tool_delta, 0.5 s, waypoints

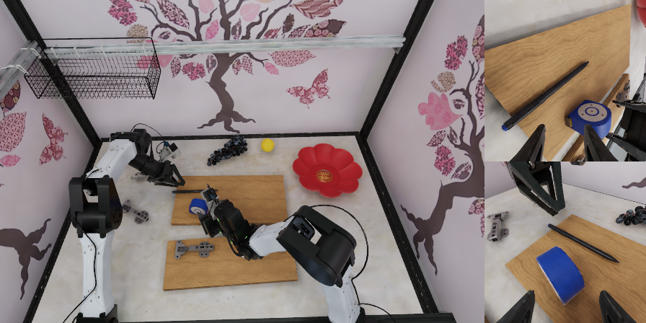R -122 815 467, -58 42 70, 78 2 63, 63. L -232 804 567, 68 73 -5, 68 -66 -31, 37. Camera 891, -1 77 63, 100 1 0

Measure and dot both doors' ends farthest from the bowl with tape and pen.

R522498495530506487499 L503497501489511557501
